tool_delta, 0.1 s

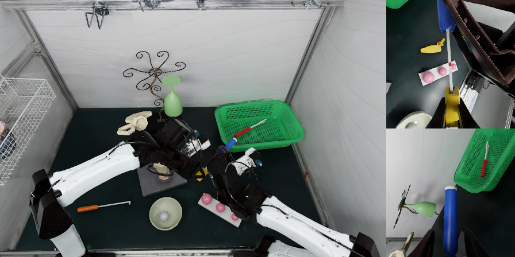R 106 630 427, 6 30 95, 47 83 -29, 41. L 23 649 359, 67 74 -2, 53 -50 -69, 15. Camera 878, 0 76 65, 100 0 0

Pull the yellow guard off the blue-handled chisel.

R502506495498502499499 L500500500500500500485
